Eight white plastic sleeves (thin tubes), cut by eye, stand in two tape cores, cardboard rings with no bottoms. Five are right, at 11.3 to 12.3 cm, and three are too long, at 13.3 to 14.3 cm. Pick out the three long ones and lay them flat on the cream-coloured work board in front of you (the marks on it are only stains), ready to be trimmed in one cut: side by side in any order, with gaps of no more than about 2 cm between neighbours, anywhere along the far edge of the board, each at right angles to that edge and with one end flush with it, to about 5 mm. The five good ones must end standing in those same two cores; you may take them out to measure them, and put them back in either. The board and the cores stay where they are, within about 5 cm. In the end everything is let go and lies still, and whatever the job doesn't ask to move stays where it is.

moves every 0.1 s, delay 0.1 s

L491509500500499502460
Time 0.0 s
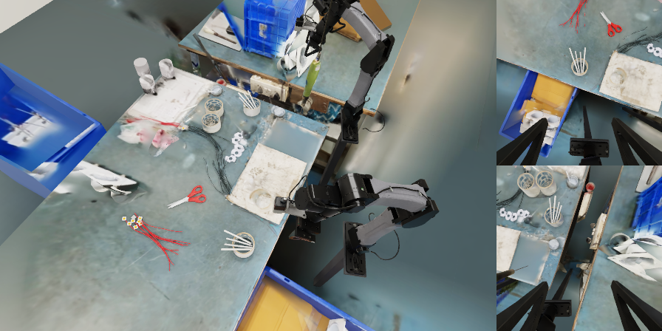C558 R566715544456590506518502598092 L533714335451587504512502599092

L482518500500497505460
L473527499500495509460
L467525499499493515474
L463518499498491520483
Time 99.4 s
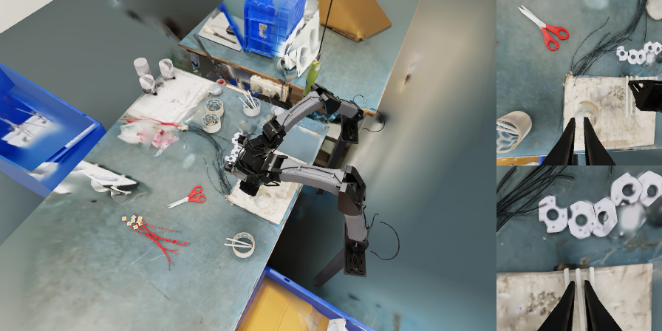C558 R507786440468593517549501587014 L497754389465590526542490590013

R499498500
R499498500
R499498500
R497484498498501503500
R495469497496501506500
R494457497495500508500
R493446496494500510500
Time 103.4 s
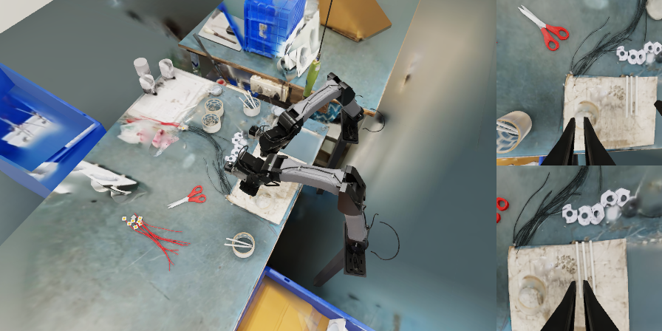C558 R516765434460591513549510586012 L497754389465590526542490590013

R503492501
R503492501
R503492501
R503492501
R503492501
R503492501
R503492501
R503492501
R503493501
R502495500
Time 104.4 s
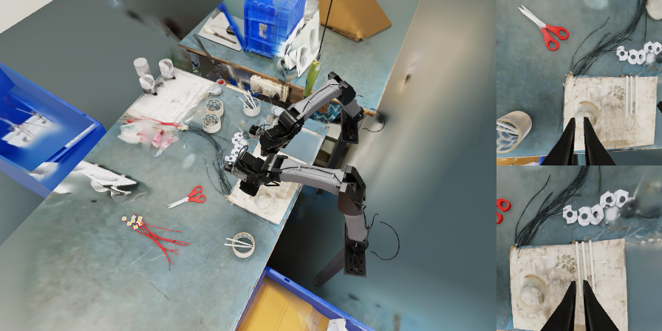C558 R516764434459590512549510586012 L497754389465590526542490590013

hold
hold
hold
hold
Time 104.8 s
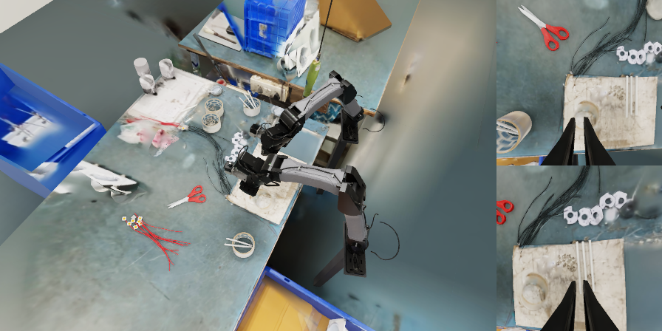C558 R517763434459590512549511586012 L497754389465590526542490590013

done
